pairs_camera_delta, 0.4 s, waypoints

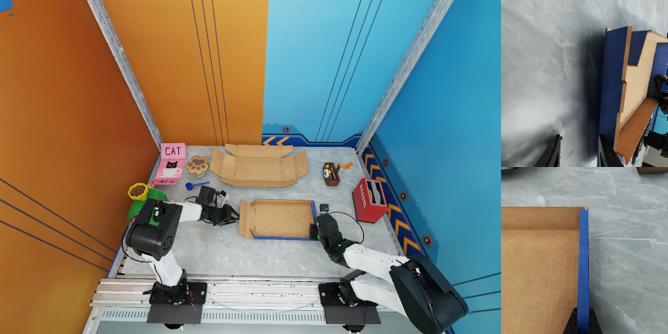R 290 245 904, 3 -16 99, 100 2 -2, 8. L -65 230 923, 76 31 58, 65 -48 -59, 33. Camera 882, 0 -64 -77

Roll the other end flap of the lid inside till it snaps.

R: position x=-1 y=+3 z=+1 rotation rx=+0.0 ry=-0.7 rz=-0.1 grip=-8 | L: position x=+42 y=-25 z=-15 rotation rx=+1.5 ry=-0.6 rz=-1.7 grip=+6
